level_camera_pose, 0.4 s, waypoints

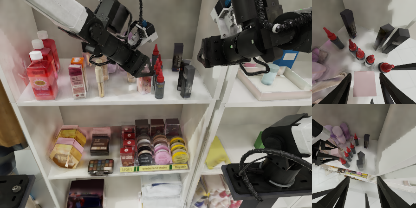R 159 242 537, -25 56 79, 95 0 31, 60. L -17 331 616, 62 65 45, 59 -1 -81, 61. Camera 420, 3 61 79, 100 -5 0
R540561384475556579595500531060 L496583404562565545559499419061

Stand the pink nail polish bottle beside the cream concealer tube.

R540560384474556579595500532060 L491575402562564546560500420056
